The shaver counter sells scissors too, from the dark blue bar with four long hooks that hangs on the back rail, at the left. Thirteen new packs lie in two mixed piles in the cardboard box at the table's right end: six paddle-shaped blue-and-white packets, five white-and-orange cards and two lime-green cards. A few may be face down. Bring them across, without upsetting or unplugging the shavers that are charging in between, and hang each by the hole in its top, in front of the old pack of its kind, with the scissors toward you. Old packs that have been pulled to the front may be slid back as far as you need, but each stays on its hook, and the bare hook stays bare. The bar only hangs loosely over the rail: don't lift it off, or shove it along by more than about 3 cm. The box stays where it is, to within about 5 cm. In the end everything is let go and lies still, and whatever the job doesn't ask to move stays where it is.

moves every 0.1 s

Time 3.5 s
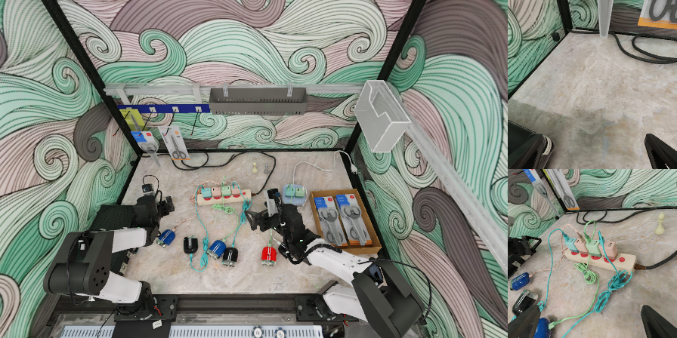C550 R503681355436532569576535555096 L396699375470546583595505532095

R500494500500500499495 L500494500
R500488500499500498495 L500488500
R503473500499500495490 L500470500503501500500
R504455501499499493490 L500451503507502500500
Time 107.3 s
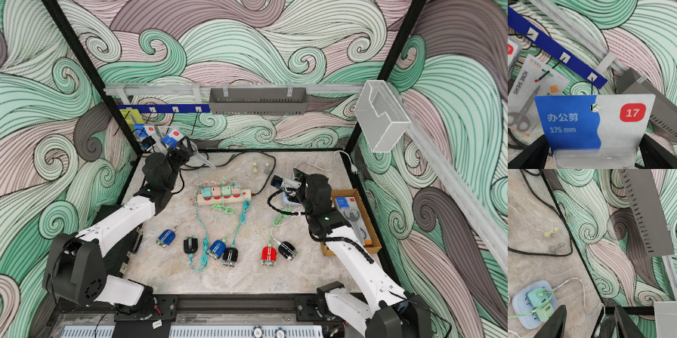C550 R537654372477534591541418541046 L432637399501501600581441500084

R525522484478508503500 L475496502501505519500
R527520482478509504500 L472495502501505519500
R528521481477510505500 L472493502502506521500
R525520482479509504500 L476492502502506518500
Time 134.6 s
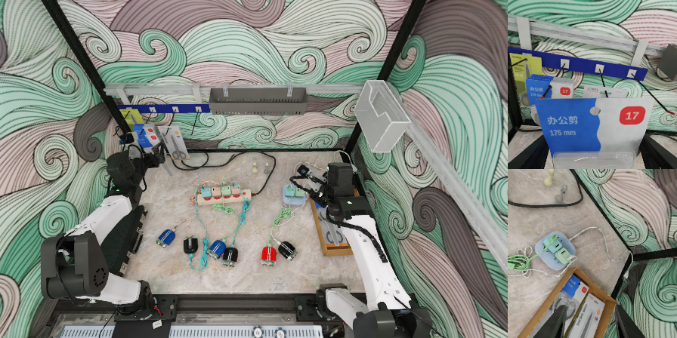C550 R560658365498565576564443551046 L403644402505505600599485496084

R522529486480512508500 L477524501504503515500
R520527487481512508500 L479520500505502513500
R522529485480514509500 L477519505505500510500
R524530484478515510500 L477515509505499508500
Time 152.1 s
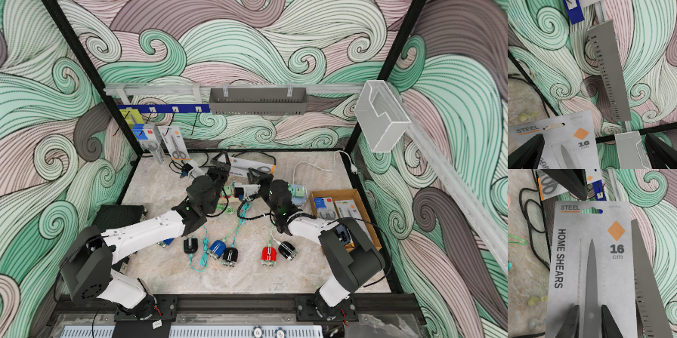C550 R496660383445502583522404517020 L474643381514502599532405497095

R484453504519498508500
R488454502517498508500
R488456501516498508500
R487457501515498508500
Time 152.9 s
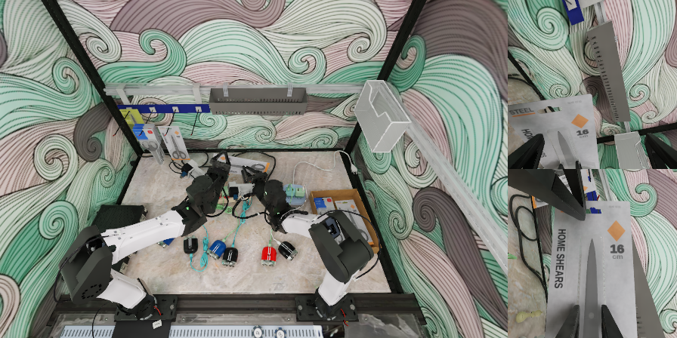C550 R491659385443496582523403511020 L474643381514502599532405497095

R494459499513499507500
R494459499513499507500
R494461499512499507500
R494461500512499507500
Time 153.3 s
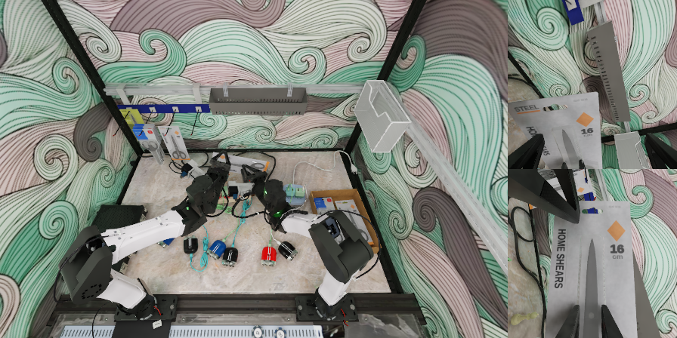C550 R491656385443492582524403508020 L474643381514501599532405497095

R496465499511499507500
R498476499508499505500
R500488499504500503500
R500495499
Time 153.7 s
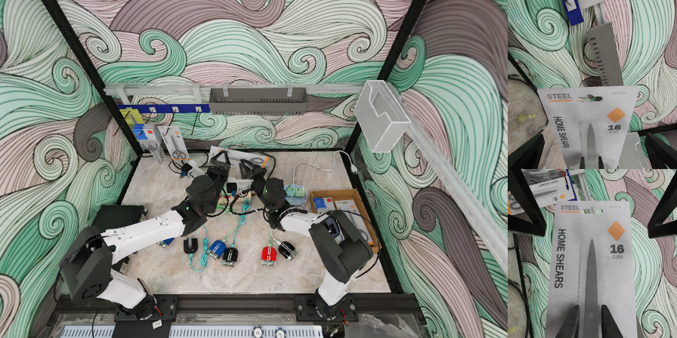C550 R490649385443484581529404501020 L474642381513501599532405497095

R499497499
hold
hold
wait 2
L500502503500500500495
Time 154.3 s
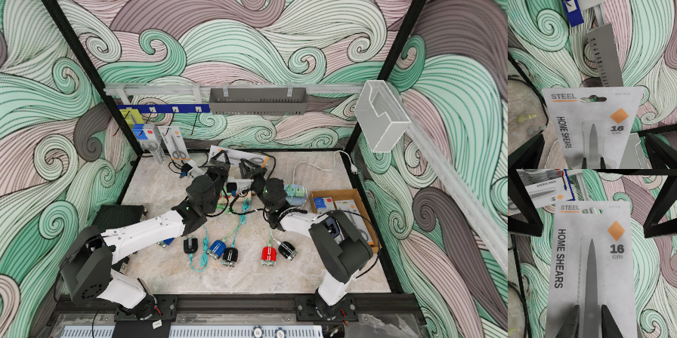C550 R490649385443483581529404500020 L473642381513501599531405497095

L500502506500499500495
L500502508500499499490
L501503510499499499490
L502504511499499500490
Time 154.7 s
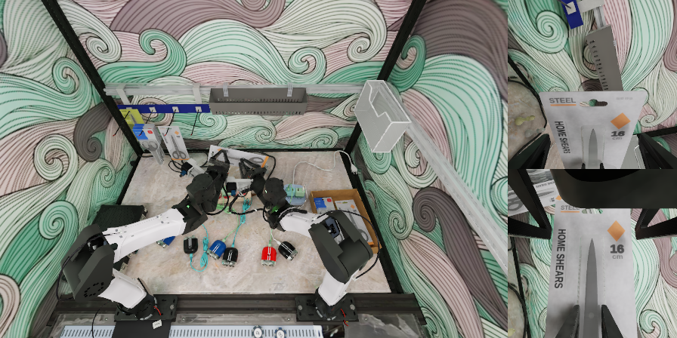C550 R490648385443482580529404500020 L473642382512500599531405497084

R501502500 L502504509499500500490
R501502500 L502505508499500500490
R500502500 L502506507499500501490
L502506506499500501490
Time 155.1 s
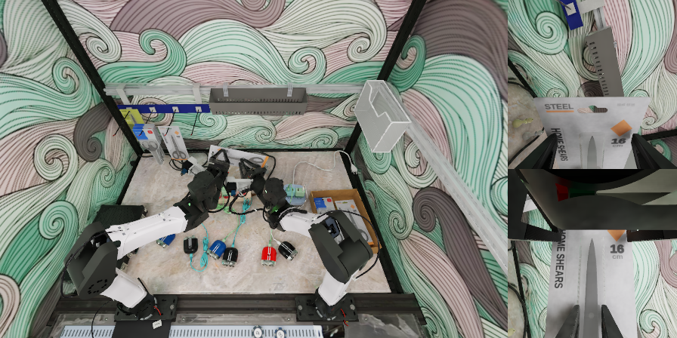C550 R490648385443482581529404500020 L473642384511500599530405497068

L502506504499500501490
L501504503499500500490
L501504503499500500490
L501504503499500500490
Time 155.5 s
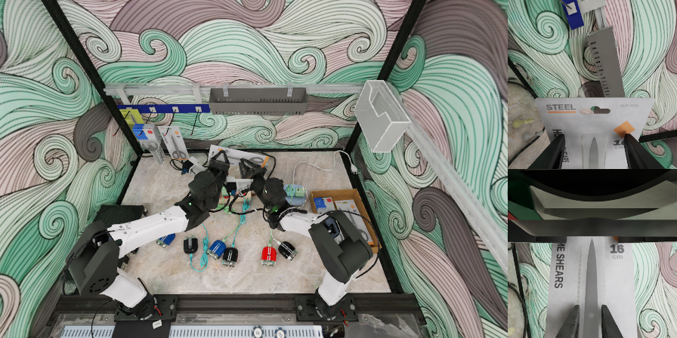C550 R490648385444482581529404500020 L473642385510501599530405498054

L501504502499500501490
L501503501500501501490
L501501500500501501492
hold
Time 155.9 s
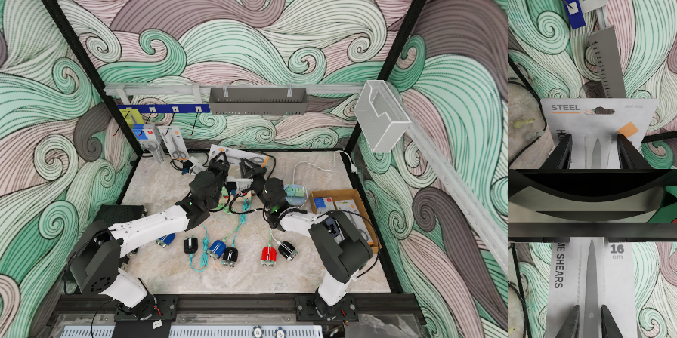C550 R490648385444482581530404500020 L473643385510501599530405498042

hold
R499502499
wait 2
L501500499500500500495
L500500499500500500495
L500500500500500500490
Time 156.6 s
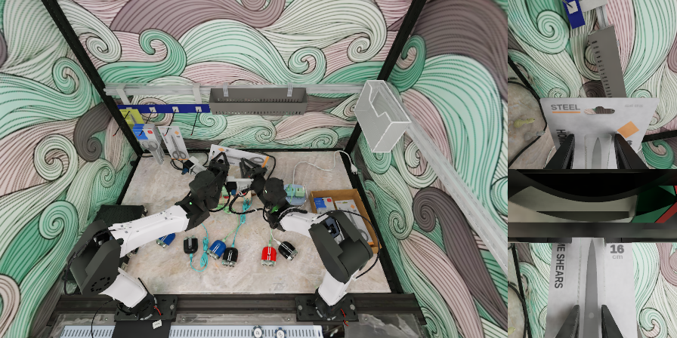C550 R490648385444482581530405500020 L474643385511501599531405498036

L500500500500500500490
L500500499500500500490
L500500499500500500490
L500500500500500500490
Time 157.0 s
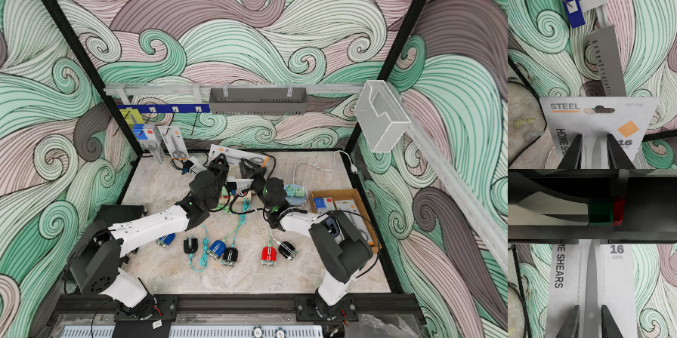C550 R490648385444482581530404500020 L474643385511501599531405498021

L499500500500500500490
L499500500500500500491
L500500500500500500492
L499501500500499500494
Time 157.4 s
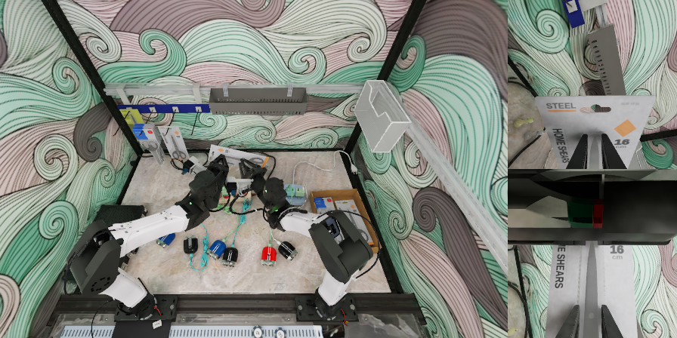C550 R490649385443483581529404501020 L474643385511501599531405498013

L499501500500499500495
L499501500500499500495
L499500500500499500505
hold
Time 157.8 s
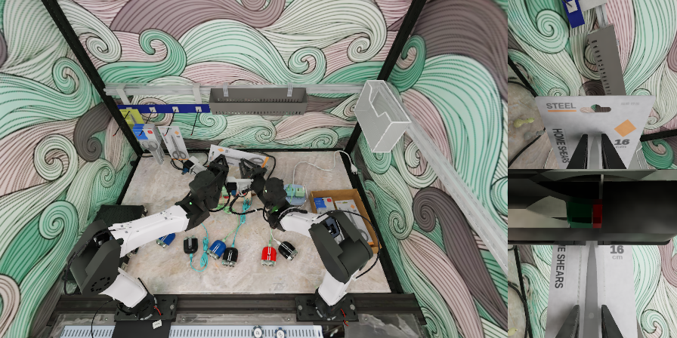C550 R490649385443483581529404501020 L474643385511501599531405498013

hold
hold
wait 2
R501500500501500500527
R501500500501500500527
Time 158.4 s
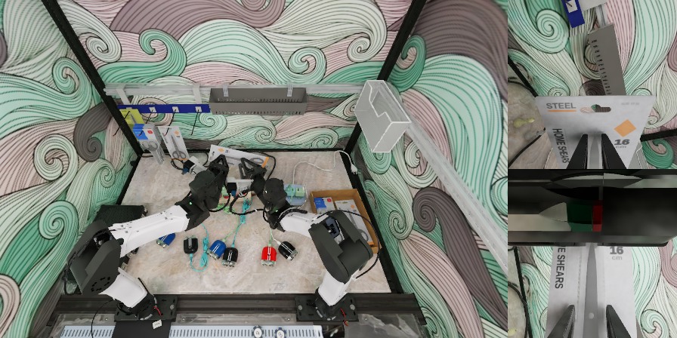C550 R490649385443483580529404500037 L474643385511501599531405498013

R508501495500500500517 L497499504
R515502490 L495496507
R527504484496502500500 L490494512500500503500
R537496479495503501500 L484490517501500507500
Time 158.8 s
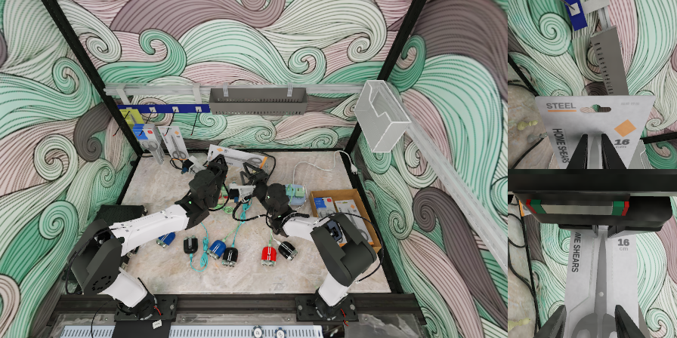C550 R493653380442487580527404504046 L471644387509502600533406499013

R533489485496504502500 L487488515501501506500
R536494490490505502500 L484487513501502511500
R538505493483506500500 L481487510501503515500
R533512496482506499500 L484488507501503513500
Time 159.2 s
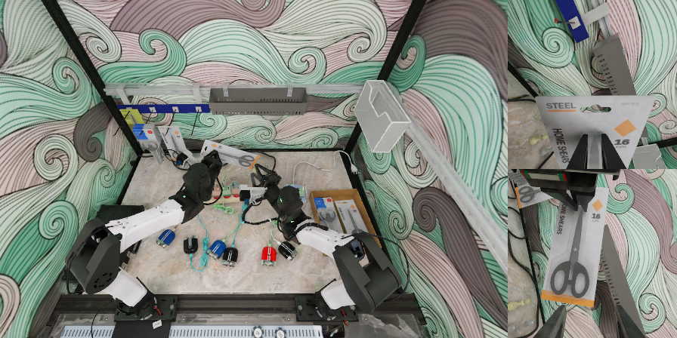C550 R504649375446490583529405507046 L465644392508505600544410501013

R536513495479507500500 L479482505502503516500
R538519495474508500500 L476477502503504519500
R546522494470511500500 L468473502504504523500
R549520492469512501500 L464472503504503525500
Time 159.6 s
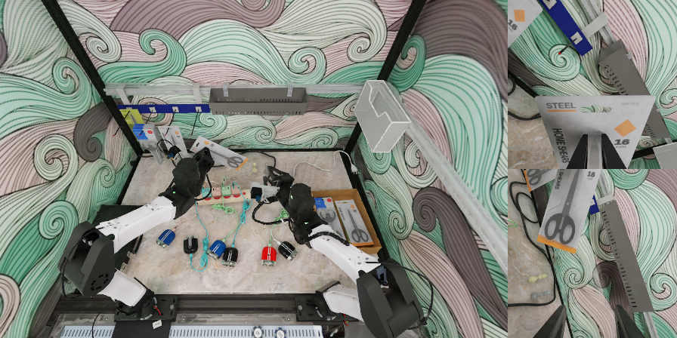C550 R515651373453506588530407523046 L456642395507507600561421501013

R547518492469513502500 L466476502504503526500
R547517492469514503500 L468479502503504527500
R546517489470514504500 L468480502502504527500
R546517487471515504500 L467478502502504528500
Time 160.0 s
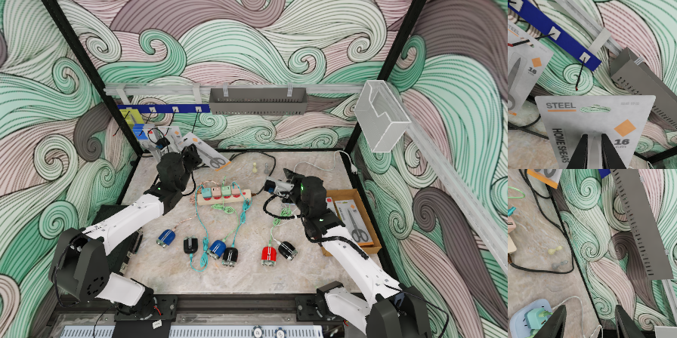C550 R527653372463525589535415539046 L445641398505509599578437502013

R545516485471516505500 L468476501503504527500
R544514484472516505500 L469474501503505527500
R543512483473517506500 L471479500504506527500
R543512482474518507500 L473484499504506527500
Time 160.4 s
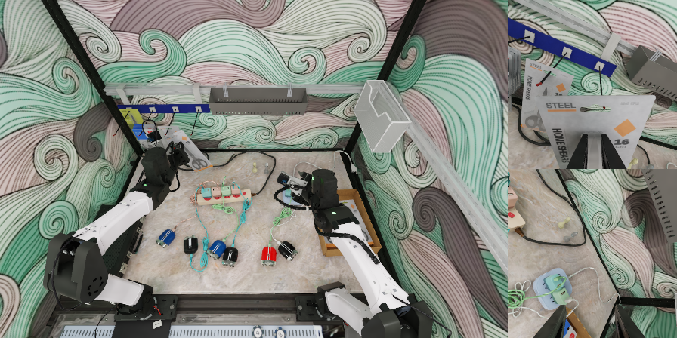C550 R542656369477547585547429552046 L431640400503512599593464502013

R542513481474518507500 L476495497503507527500
R541515481474519508500 L478506495503507527500
R538518481475519508500 L478517495502506524500
R535519481476518508500 L478522496503505520500
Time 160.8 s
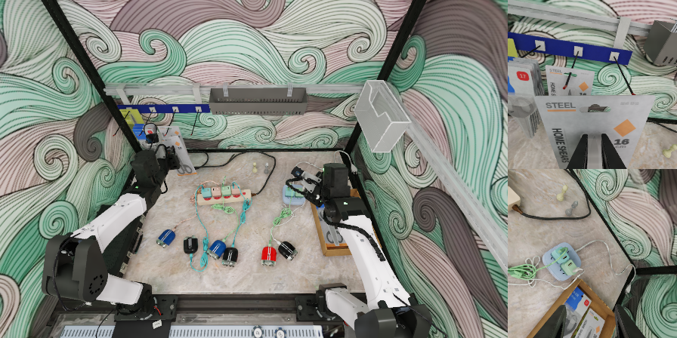C550 R553658367488562578559441556046 L423646400503516599599486500013

R526515483481514507500 L485509497505504514500
R526515484482515507500 L487505504507503509500
R528516484482516508500 L487505511507501506500
R532517484481519509500 L488505517506500503500
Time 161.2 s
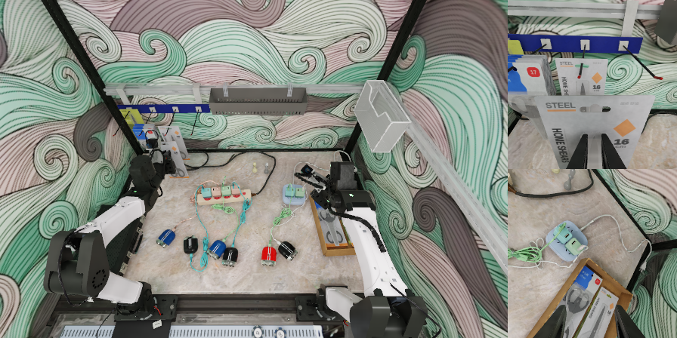C550 R563664364496575566571456554046 L416654402501516599600499499013

R534518483480520509500 L490503519504500502500
R532518482480521510500 L495494516505501500500
R531517481480521510500 L498483513506501500500
R530517481480521511500 L499475509508501499500
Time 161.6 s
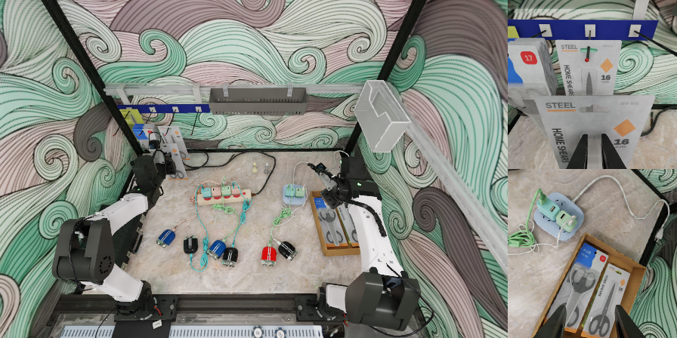C550 R572669362502584554583469547046 L414660406500520598600500500013

R530517480480521511500 L500475506508501499500
R529517480480522511500 L500480504507501499500
R528517479481522511500 L500483503506501499500
R517510482486516509500 L500483503506501499500
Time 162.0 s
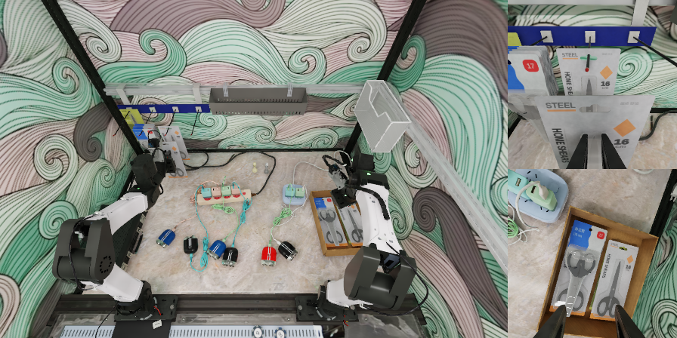C550 R583676359504593536594484531046 L414658407500517598600500500013

R516509482487515508500 L500484503506501499500
R514507484487514508500 L500485502505501499500
R517507485487514508500 L500488502504501499500
R512505486490511507500 L500493501
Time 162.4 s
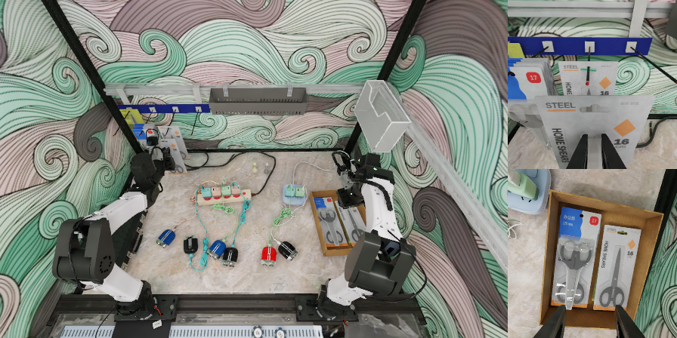C550 R589679357503596526598491520046 L414654407501513599600500499013

R508504485491510506500 L500497500
R506502486492509506500
R507502488492509506500
R508502488492508506500
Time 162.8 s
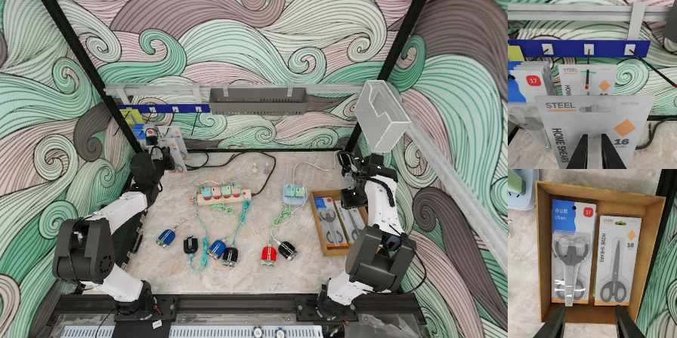C550 R591681356502598521599495514046 L414653407502512599600500498013

R507502487492508505500
R506501487492508505500
R506501487492508505500
R504500488493506505500
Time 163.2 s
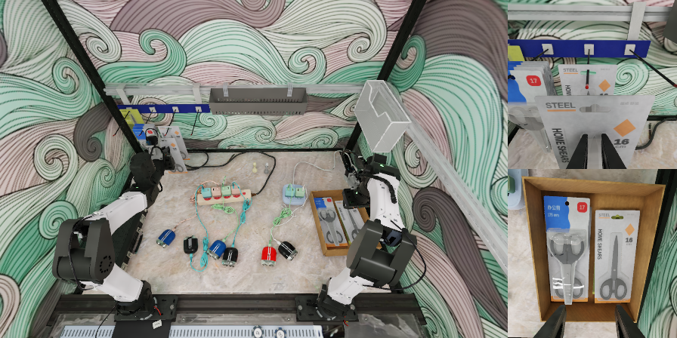C550 R593682356501598518600497509046 L414653407502512599600500498013

R502499489494505504500
R499498489495503503500
R499497490496503503500
R499497490496503503500
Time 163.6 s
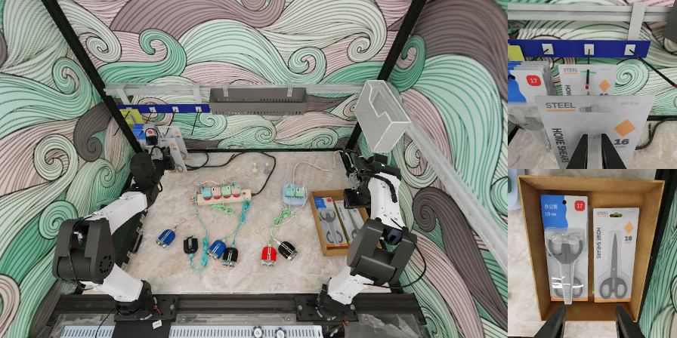C550 R594682355501599516600498507046 L414653407502512599600499498013

R499497490496503503500
R499497491496502503500
R499499493497501502500
R498500495
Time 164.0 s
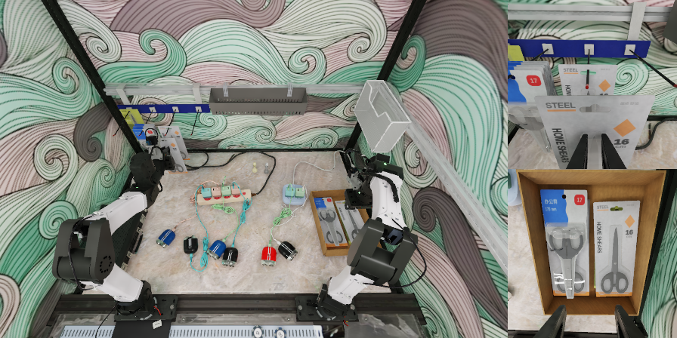C550 R594681354500599514600500505046 L414653407502512599600499498013

R499501497
hold
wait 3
R498505500502500500500 L499501502
R496509500504500500500 L498500505
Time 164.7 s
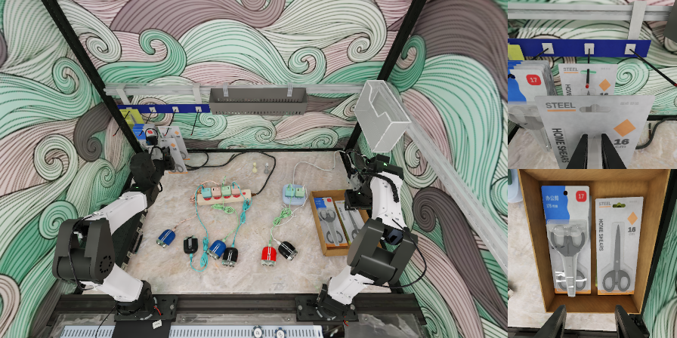C550 R594682352498599512600501505046 L414654407501512599600499499013

R490521497510501500500 L496500511500499500500
R486526497516501500500 L495500516
R483528500522501499500 L497502517
R484526508526501498500 L498506514
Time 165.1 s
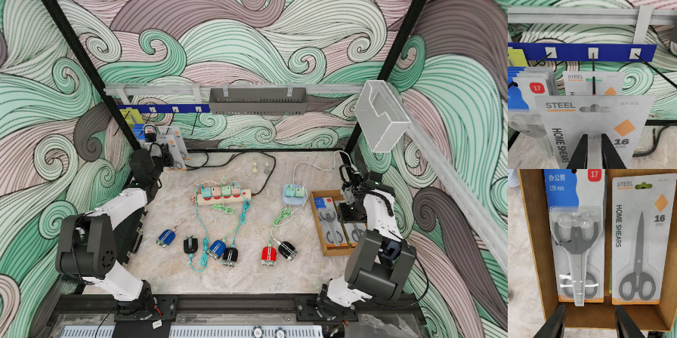C550 R588694346495598519600504504046 L412652411500511599600499500013

R489519515524500497500 L501506510
R493516518523500497500 L501505508
R494512520521499497500 L501503508
R493512516519499498500 L501503508500500500500
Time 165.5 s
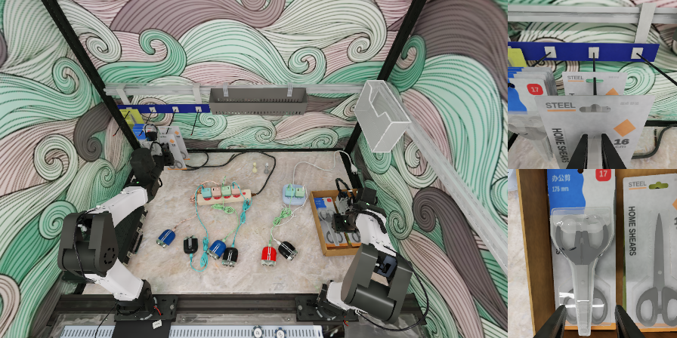C550 R585703346496594534600503503046 L412653412500512599600499500013

R493508514517499498500 L501504508
R496501514514499498500 L501505506
R497499514512499498500 L501504506
R498500513510499498500 L501502505
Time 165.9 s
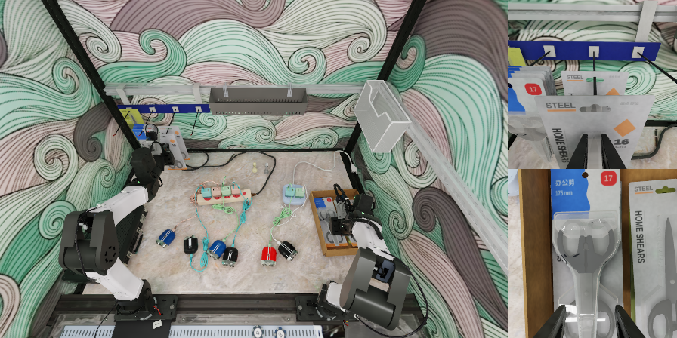C550 R584707347496591541600503503046 L412653413500512599600499500013

R497503509509499498500 L501502506
R496503507508499498500 L501502506
R497502507507499498500 L501502505
R497499508507499498500 L501501504
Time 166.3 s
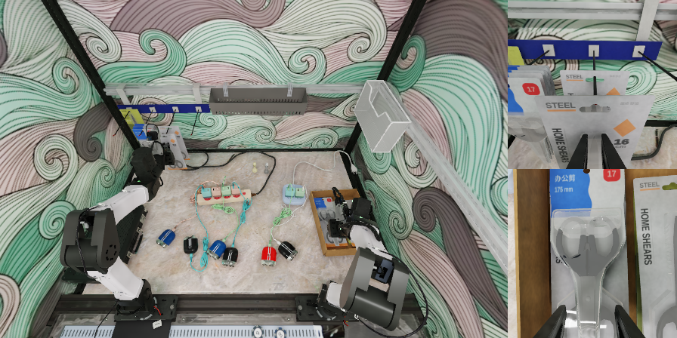C550 R583710347496590544600503503046 L412654414500512599600499500013

R498499508507499498500 L501499503
R498500507506498498500 L501500503
R498499506505498499500
R498497506505499499500
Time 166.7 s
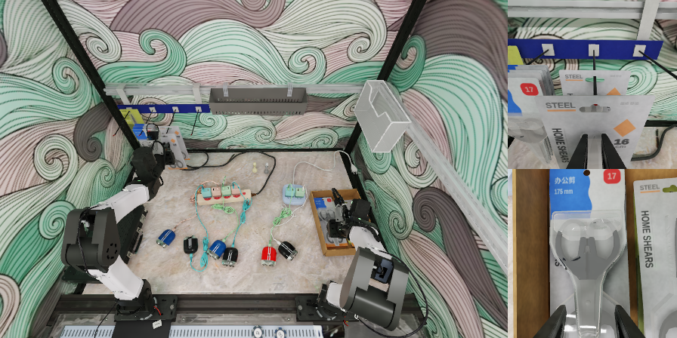C550 R583710347496589546600503503046 L412654415500513599600499500013

R498497505504499499500 L501498500
R498498504503499498500 L501497500
R498498504503499499500 L501497500
R498498504503499499500 L501498500
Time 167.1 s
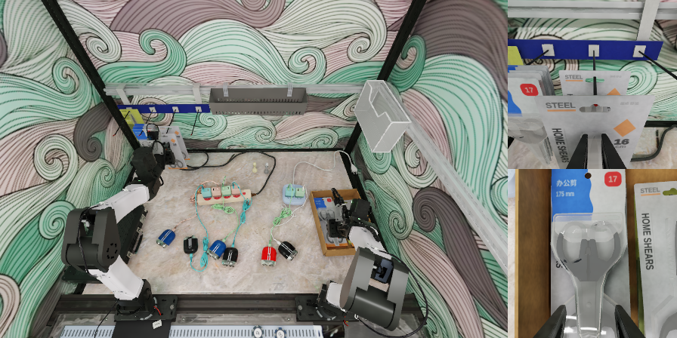C550 R583710348496589546600502503046 L412654415500512599600499500013

R499498503503499499500
R499497503
R500497502
R500498502
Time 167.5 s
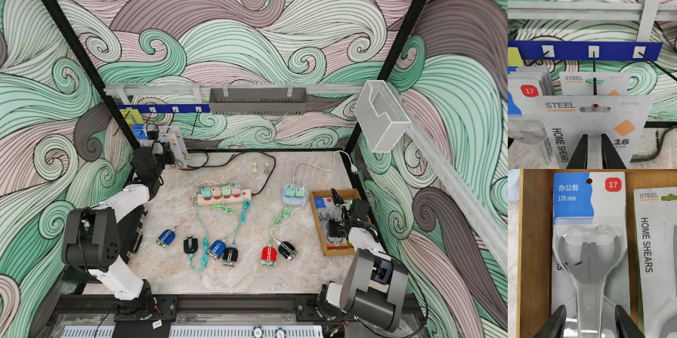C550 R583710349497587548600502504046 L412654415500512599600499500013

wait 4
R499502500 L500500501
R499505500498499500500
R499507500497499501500 L500500503
R499509500496499501500 L501501503
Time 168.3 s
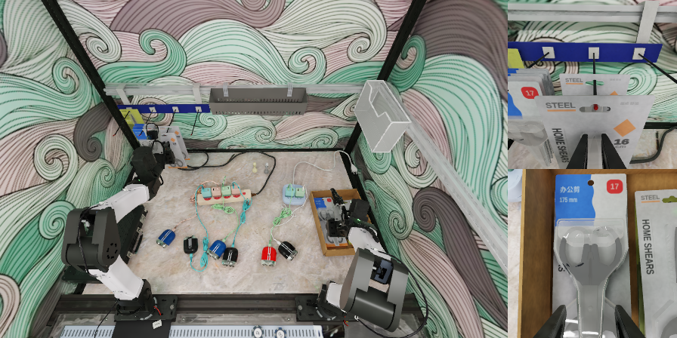C550 R582710349496588548600502504046 L412653415500511599600499500013

R499509500496500501500 L500502504
R500507501497500501500 L500504504
R501504502 L500504504
R502503502 L500503504
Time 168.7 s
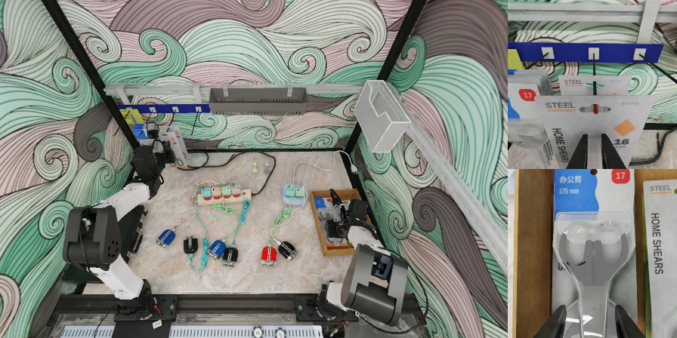C550 R582712348495589546600503505046 L412653416500511599600499500013

R502501502 L500503503
R502501502 L500502502
R502501502 L501502501
R502500502 L500502501
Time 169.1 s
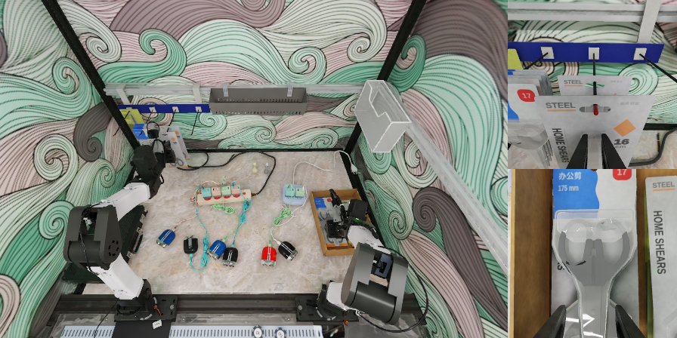C550 R581713348495589545600504505046 L412654417500511599600499500013

R502499503
R502497503
R502498502
hold
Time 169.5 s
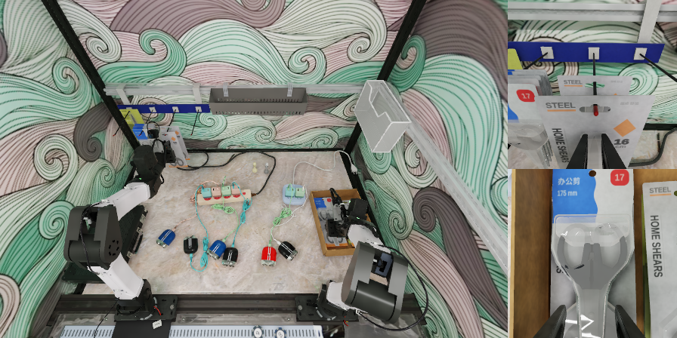C550 R582712349495589546600503505046 L412654417500511599600499500013

hold
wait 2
R500501499499500500495 L500503502
R500501499499500500495 L500505504
R500500499499500500490 L500506512
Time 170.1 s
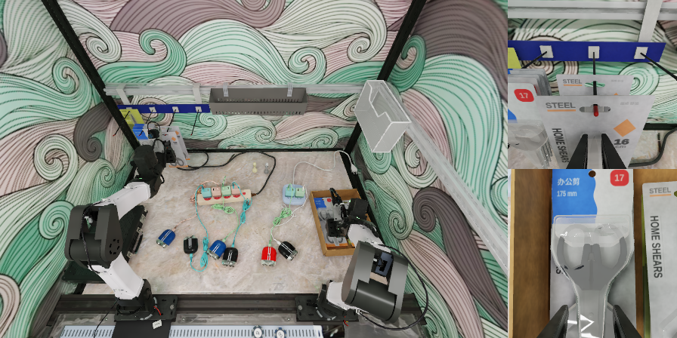C550 R582712349495589545600503505040 L412655418500512599600499500013

R500500499499500500490 L500506519
R500501498499500500490 L500503522
R500501498499500500490 L500501519
R500501498500500500490 L500500515
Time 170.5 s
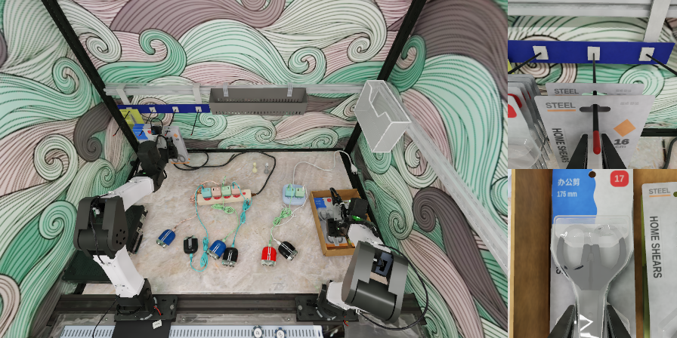C550 R582712349495589545600503505029 L412655425500511599600499500013

R500501498500500500490 L500501512
R500501498500500500495 L500503509
R499501499500500500495 L500506508499500500500
R499501499500500500495 L500505508
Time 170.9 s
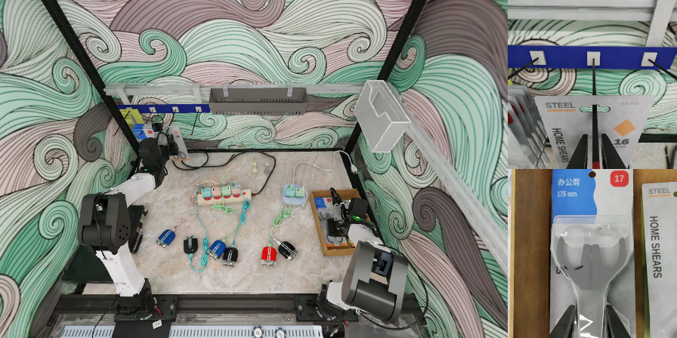C550 R582712349495589545600503505029 L412655428500510599600499500013

R500501498499500500505 L500505509
L500503508
L500503504
L500504501
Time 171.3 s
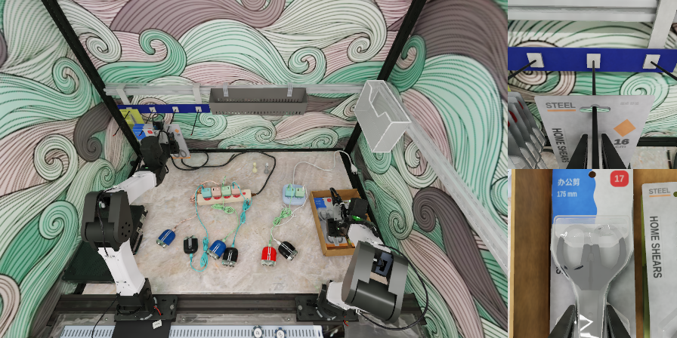C550 R582712349495589545600503505029 L412654431500509600600499500013

L500505500
L500505500
L500505500
L500505500
L500504500
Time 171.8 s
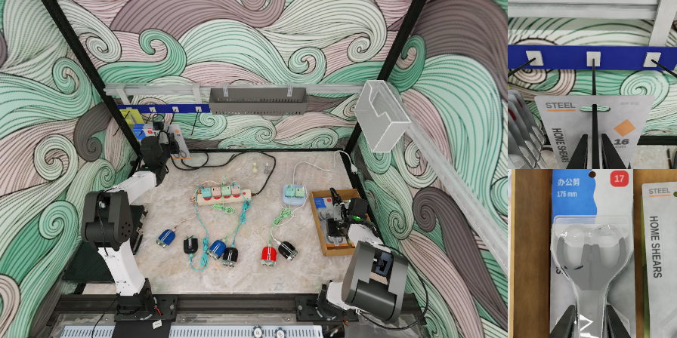C550 R582712349495589545600503505029 L412655431500511599600499500013

L500502500
hold
hold
hold
